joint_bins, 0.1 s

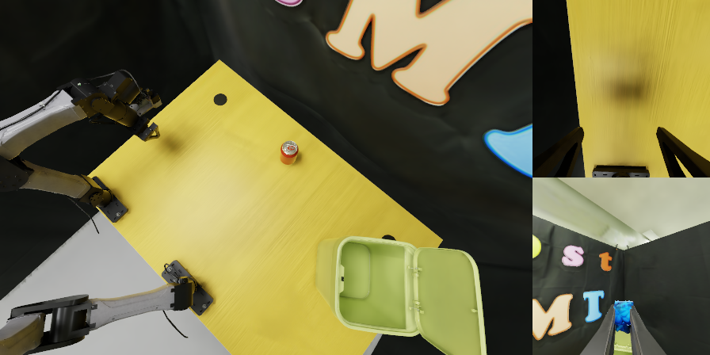R joints -44 43 109 -29 0 0, 51 -281 698, 58 -56 59, -69 -72 -1, 16. L joints 2 88 74 -65 1 -1, 306 245 141, 16 0 -99, 5 -100 0, 91. Camera 313 -319 898, 18 17 -97, 67 -74 0

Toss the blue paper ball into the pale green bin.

132 129 129 129 129 126 0 128 128 128 128 128 128 255
